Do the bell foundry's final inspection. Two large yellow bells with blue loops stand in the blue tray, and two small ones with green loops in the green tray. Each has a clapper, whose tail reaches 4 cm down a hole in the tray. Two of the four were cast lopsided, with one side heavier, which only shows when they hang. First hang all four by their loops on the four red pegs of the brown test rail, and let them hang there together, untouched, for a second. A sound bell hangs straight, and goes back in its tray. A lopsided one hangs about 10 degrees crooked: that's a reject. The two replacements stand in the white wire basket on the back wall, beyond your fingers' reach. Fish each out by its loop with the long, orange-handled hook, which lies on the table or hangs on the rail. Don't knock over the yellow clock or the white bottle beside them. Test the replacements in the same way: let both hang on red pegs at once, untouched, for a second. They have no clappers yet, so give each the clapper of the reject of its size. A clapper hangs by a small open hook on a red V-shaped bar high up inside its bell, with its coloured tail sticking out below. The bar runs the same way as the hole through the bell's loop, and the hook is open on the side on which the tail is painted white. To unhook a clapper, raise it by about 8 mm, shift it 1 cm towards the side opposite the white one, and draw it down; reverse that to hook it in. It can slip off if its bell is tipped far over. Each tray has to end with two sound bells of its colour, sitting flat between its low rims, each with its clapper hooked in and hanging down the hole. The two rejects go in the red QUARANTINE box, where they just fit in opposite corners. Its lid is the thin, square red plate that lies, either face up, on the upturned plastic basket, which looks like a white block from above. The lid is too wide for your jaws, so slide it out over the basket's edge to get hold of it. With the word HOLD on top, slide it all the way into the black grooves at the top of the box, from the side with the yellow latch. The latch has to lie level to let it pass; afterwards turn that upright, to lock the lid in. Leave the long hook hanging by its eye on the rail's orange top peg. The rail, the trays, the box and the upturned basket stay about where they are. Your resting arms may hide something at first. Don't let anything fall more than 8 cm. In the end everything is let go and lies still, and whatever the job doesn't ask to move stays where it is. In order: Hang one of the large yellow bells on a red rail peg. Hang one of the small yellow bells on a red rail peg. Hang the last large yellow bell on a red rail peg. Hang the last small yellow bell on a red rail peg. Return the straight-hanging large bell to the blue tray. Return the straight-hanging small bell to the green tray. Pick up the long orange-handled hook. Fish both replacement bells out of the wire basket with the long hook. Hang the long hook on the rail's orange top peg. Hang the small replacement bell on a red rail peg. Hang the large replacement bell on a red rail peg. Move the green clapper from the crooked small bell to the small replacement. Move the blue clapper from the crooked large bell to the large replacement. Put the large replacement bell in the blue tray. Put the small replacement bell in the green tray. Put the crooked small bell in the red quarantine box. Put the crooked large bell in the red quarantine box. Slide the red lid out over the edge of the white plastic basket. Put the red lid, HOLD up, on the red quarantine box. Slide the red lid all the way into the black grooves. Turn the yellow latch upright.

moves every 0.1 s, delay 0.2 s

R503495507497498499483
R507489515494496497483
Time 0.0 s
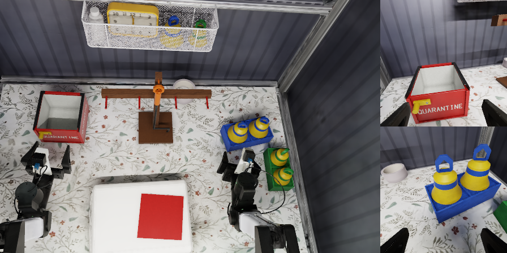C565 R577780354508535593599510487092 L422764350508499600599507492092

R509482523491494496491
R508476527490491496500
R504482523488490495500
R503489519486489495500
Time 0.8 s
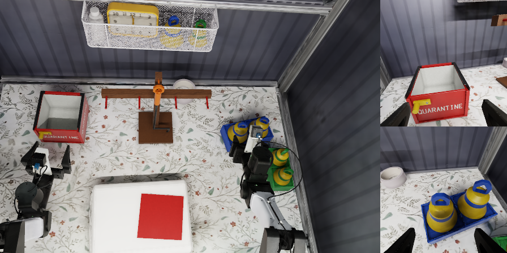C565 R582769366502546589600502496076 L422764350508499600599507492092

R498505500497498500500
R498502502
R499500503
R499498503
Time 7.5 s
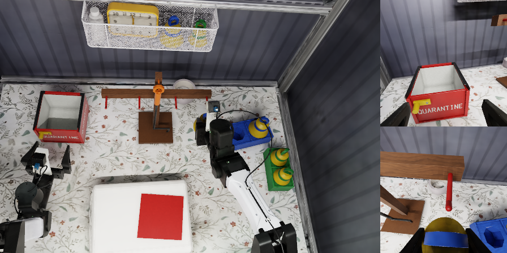C565 R544747374486549586599501515052 L422764350508499600599507492092

R500506500
R500506500
R500506500
R500506500
R500506500
R500506500
R500505500
R500505500
R500505500
R500505500
R500505500
R500505500
R500504500
R500503500
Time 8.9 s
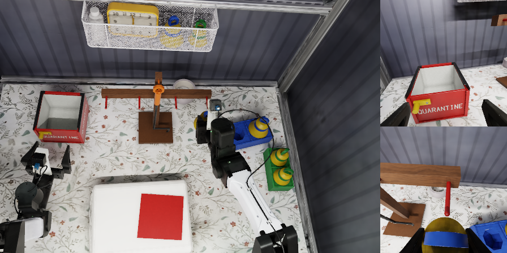C565 R544747374486549586599502515052 L422764350508499600599507492092

hold
hold
hold
hold
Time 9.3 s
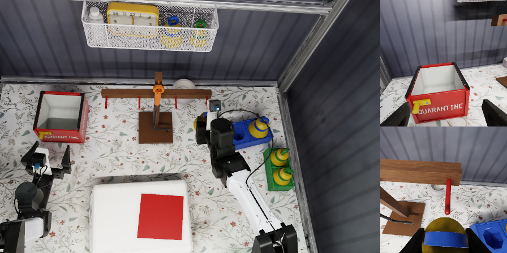C565 R544748374487550586599501515052 L422764350508499600599507492092

R500497500501501500490
R500495500502503500490
R501495503502503500490
R502495506
R501495509
R501494511
R501490512
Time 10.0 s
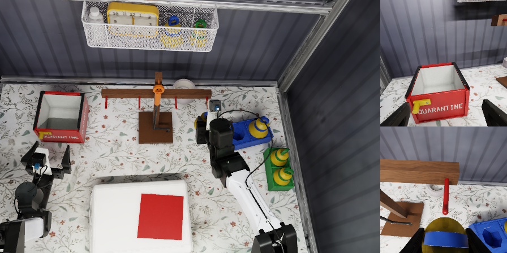C565 R544749374488551585599501513052 L422764350508499600599507492092

R500484513504501501490
R500481514505501501490
R500482514505500501490
R501486515504500501490
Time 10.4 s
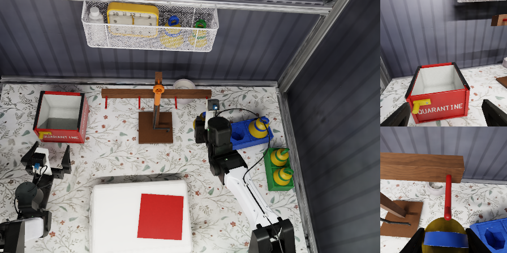C565 R543751376489552585599501513052 L422764350508499600599507492092

R501488515504500501490
R500488516504500501490
R500488516504500501490
R500487514504500501490
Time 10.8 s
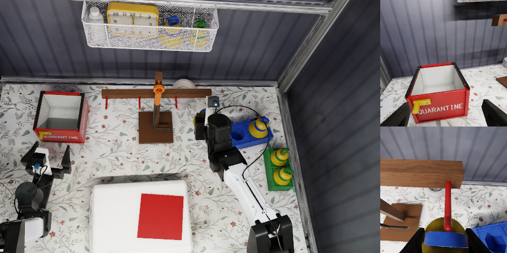C565 R544751379489552585599501512052 L422764350508499600599507492092

R500488513504499501490
R500489513504499501490
R499488513505499501490
R498488513505499501490
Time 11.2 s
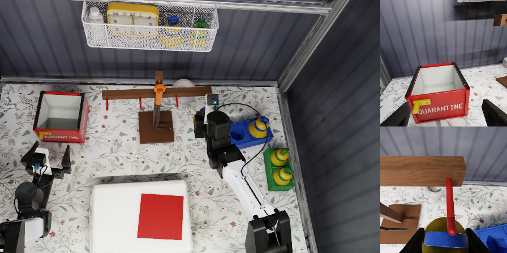C565 R544753381490552585599501511052 L422764350508499600599507492092

R497487511505498501490
R497485510505498501490
R498483508505498501490
R498482507505499501490
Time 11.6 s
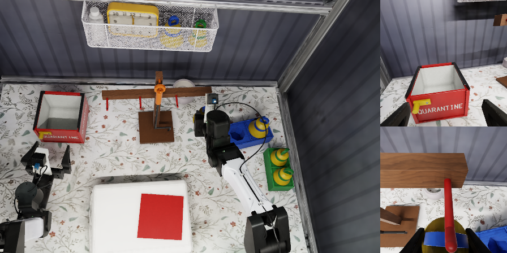C565 R544755383490552585599501511052 L422764350508499600599507492092

R498482507504499501490
R498483507504499501490
R499486506504499501490
R499486504504499501490
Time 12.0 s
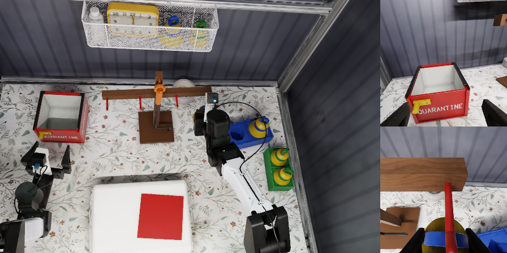C565 R544754384490552585599501511052 L422764350508499600599507492092

R499486503504499501490
R499487503504499501490
R499487503504500501490
R499487503504500500490
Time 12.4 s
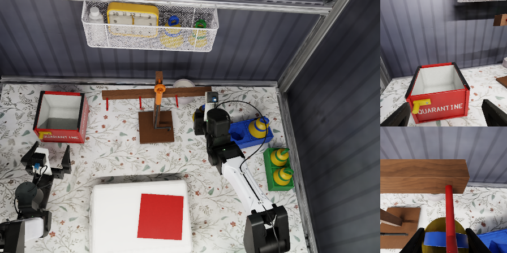C565 R543754384489552585599501512052 L422764350508499600599507492092

R499487503504500500490
R500488503504500501490
R500490503504501501490
R500491503504501501490
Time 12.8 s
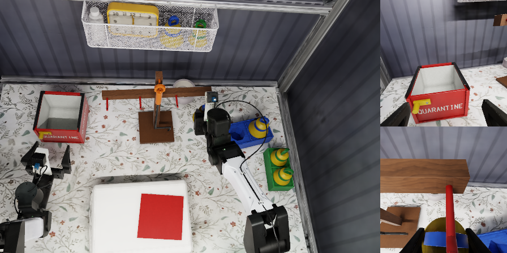C565 R543754384489552585599501513052 L422764350508499600599507492092

R500492502504500501490
R500492496504500501490
R499492489504500501490
R500492482504500501490
R503493477504500501490
R504486477504499501490
R504484482503498500490
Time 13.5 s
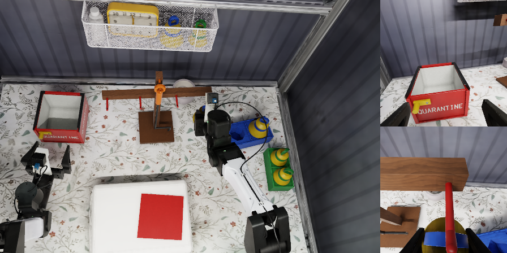C565 R544753381488550586599501513052 L422764350508499600599507492092

R503491485499497499490
R502502487495496498490
R501506488495496498490
R501507489495497499490
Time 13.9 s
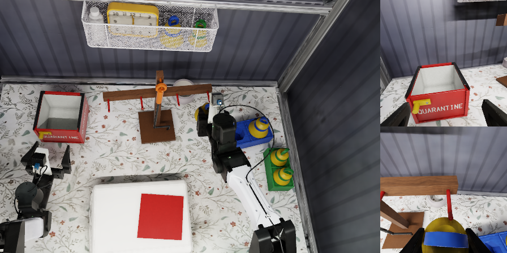C565 R544743380486543589599502515052 L422764350508499600599507492092

R502507490495499499490
R502508491495499499490
R502508491495500499490
R502508491496500499490
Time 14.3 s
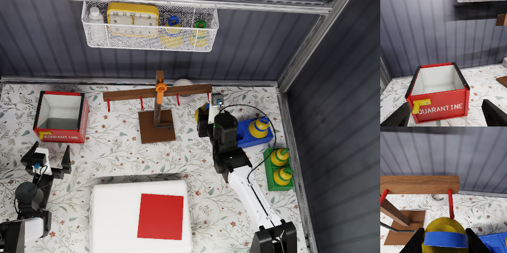C565 R544743379484544589599502517052 L422764350508499600599507492092

R502509492496500499490
R502512494495500499490
R501519496494500498490
R501522497493500498490
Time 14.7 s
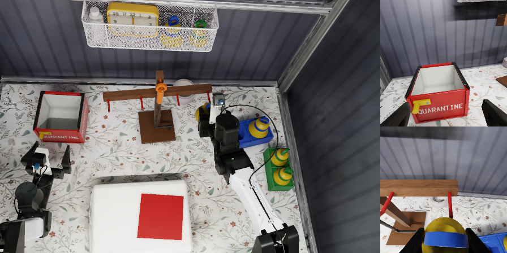C565 R544739378484541590599502517052 L422764350508499600599507492092

R500521497494500499490
R500519498495500499490
R500516499496500499490
R500514499496500499490
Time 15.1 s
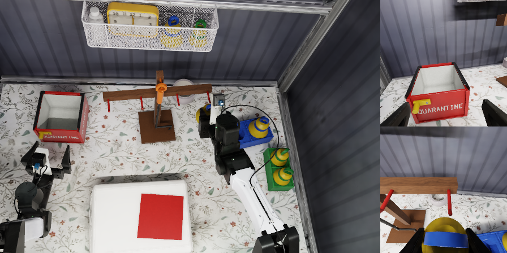C565 R545741377484544589599502517052 L422764350508499600599507492092

R500510500
R500507500
R500503500
hold
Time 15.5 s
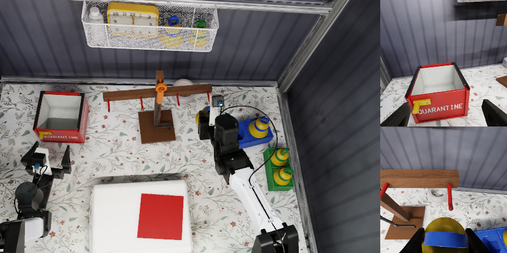C565 R545744377484547587599501517052 L422764350508499600599507492092

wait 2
R501500504500499500490
R501501507500498500490
R502501509500497500490
R501498510501496500490
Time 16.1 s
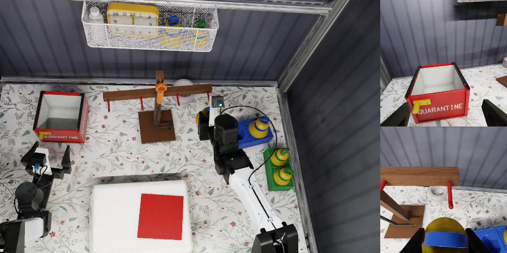C565 R545746377485548586599501517052 L422764350508499600599507492092

R500493511502496501490
R499488512503495501490
R497485511504496501490
R497484508504497501490
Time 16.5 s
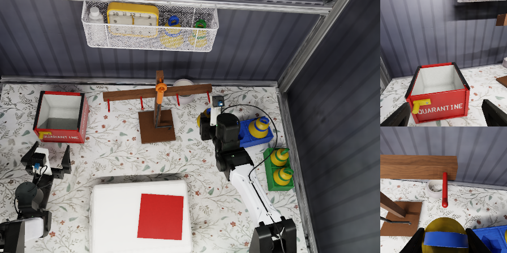C565 R547750379483551584598501519052 L422764350508499600599507492092

R496484505504498501490
R497484505504498501490
R497484505504499501490
R497484505504499501490
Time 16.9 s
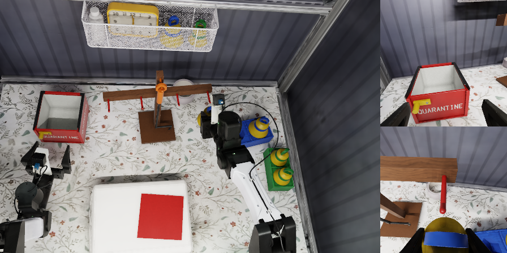C565 R547750380482551584598501520052 L422764350508499600599507492092

R497486504504499501490
R499492502
R499497501
R499497501
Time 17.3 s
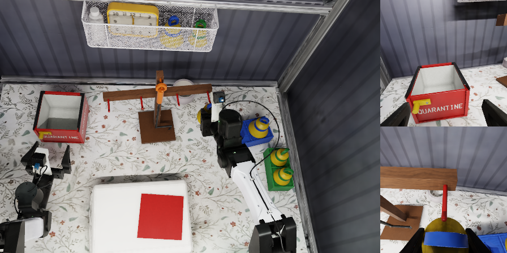C565 R546747381481548585598501521052 L422764350508499600599507492092

R499498500
R500498501
R500498500
hold
hold
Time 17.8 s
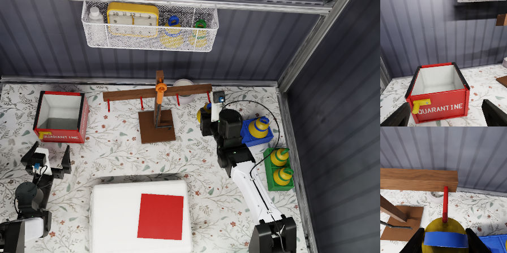C565 R546746381481548586598501521052 L422764350508499600599507492092

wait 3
R500501501
R498501504498499500490
R498501506
R498501509
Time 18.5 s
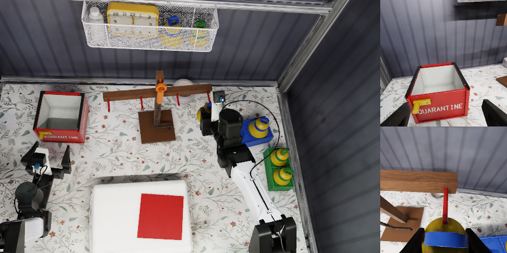C565 R546746382481547586598501522052 L422764350508499600599507492092

R498503509
R498503509
R497502510
R498502511
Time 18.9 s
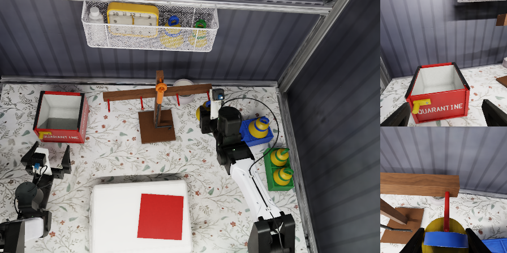C565 R545746384480548585598501522052 L422764350508499600599507492092

R498504512
R498505511
R499503509
R499503508
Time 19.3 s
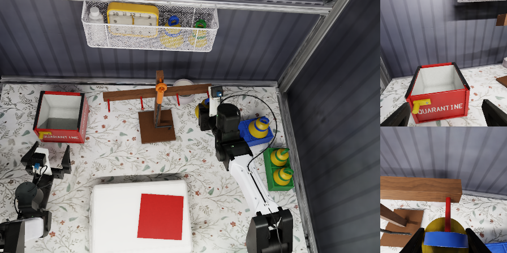C565 R544747386480548585597501522052 L422764350508499600599507492092

R499504508
R499505509
R499506510
R499504509
